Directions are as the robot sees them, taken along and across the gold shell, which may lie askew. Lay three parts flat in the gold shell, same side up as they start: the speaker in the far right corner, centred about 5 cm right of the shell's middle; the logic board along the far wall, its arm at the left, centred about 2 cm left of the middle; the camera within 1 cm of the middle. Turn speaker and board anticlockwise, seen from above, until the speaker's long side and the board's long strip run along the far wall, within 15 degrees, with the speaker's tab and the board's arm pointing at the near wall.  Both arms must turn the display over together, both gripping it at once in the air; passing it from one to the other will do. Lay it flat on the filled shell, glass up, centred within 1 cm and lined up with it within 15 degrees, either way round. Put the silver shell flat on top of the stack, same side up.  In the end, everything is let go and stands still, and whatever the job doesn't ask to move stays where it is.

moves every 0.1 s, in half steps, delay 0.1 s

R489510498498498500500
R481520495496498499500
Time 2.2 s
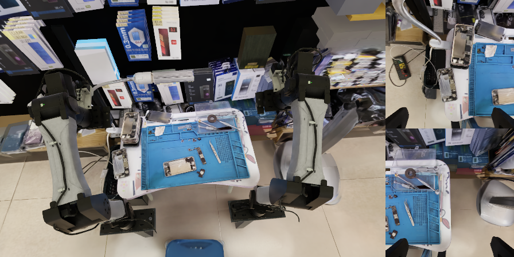C560 R563655363496588548600500509092 L415657349498590544599497511092

R460540493492496499492
R445548489492496499492
R456536491496498499495
R458532491498500498491
R456534491497502496492
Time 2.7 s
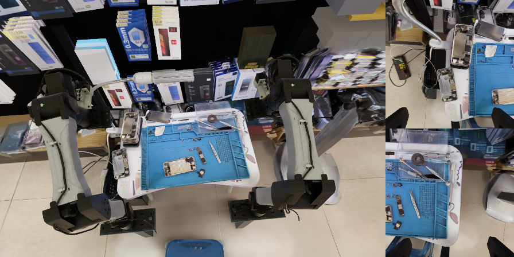C560 R554665361492592538599502516083 L415657349498590544599497511092

R445544489495500497500
R443548489493500497492
R446548491493502497492
R446550491493504497495
R444554493493502497492
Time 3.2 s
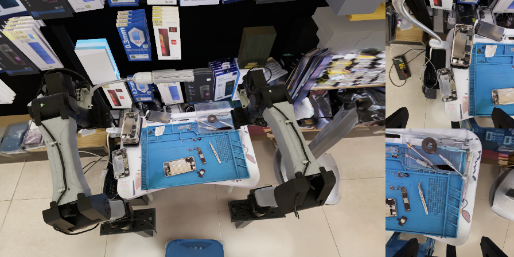C560 R542676358492595530598501522070 L415657349498590544599497511092

R444560493491502495492
R444562495489502496500
R442562496489502496491
R442562496489502496492
R442562494489502496500
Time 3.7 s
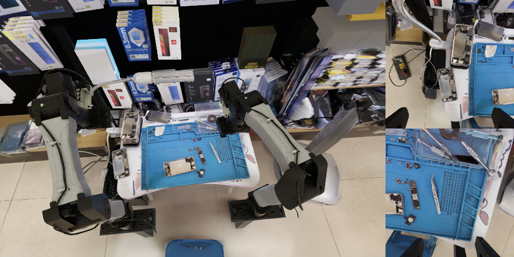C560 R529688355493597521596501527056 L415657349498590544599497511092

R442564494489502496492
R442564492489502494492
R442564492489500494495
R443566489487500494490
R447570489485498492490
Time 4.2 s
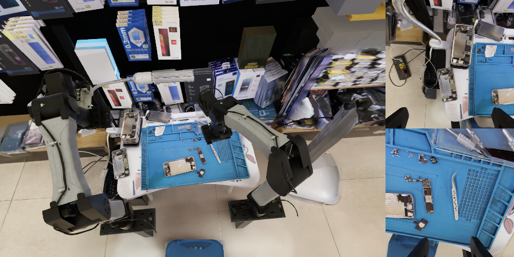C560 R515702352496599512595501531042 L415657349498590544599497511092

R449570486485498492495
R457572487485498494500
R468564489489500498500
R478556490492502499500
R484548489492502499500
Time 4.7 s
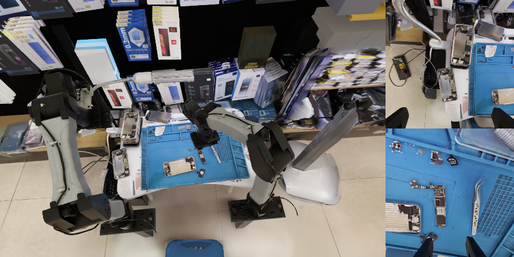C560 R508714352500600505594499534037 L415657349498590544599497511092

R486542488492500499500
R490530488492500499500
R493526485492500499500
R495526485492500499500
R499528482489500498500
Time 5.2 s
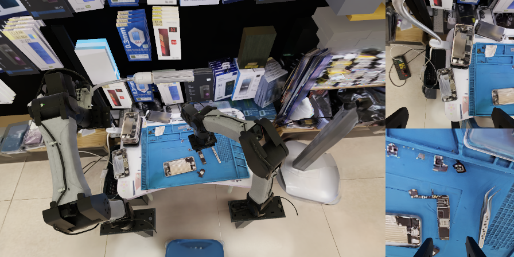C560 R506719353500600505594499535037 L415657349498590544599497511092

R499530482489500498500
R499530482489500498500
R499530482489500498500
R499524482490500500500
R501518480490500500500
